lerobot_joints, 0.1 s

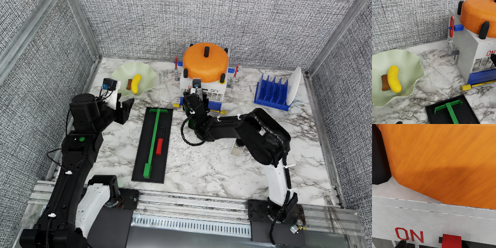R joints 49 122 68 38 44 12, 444 25 138, 98 6 -20, 6 -100 0, 44. L joints 5 41 35 -15 21 8, 289 267 256, 90 -29 -33, -31 -95 0, 49. Camera -161 22 871, 51 3 -86, 9 -100 1
{"right_j1.pos": 49.4, "right_j2.pos": 122.3, "right_j3.pos": 68.2, "right_j4.pos": 37.7, "right_j5.pos": 44.1, "right_j6.pos": 11.6, "right_grip.pos": 46, "left_j1.pos": 4.8, "left_j2.pos": 40.8, "left_j3.pos": 34.6, "left_j4.pos": -14.6, "left_j5.pos": 21.0, "left_j6.pos": 7.8, "left_grip.pos": 52}

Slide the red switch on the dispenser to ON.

{"right_j1.pos": 49.2, "right_j2.pos": 122.1, "right_j3.pos": 67.7, "right_j4.pos": 37.8, "right_j5.pos": 42.2, "right_j6.pos": 11.3, "right_grip.pos": 47, "left_j1.pos": 5.3, "left_j2.pos": 41.5, "left_j3.pos": 34.0, "left_j4.pos": -15.0, "left_j5.pos": 23.1, "left_j6.pos": 9.3, "left_grip.pos": 53}
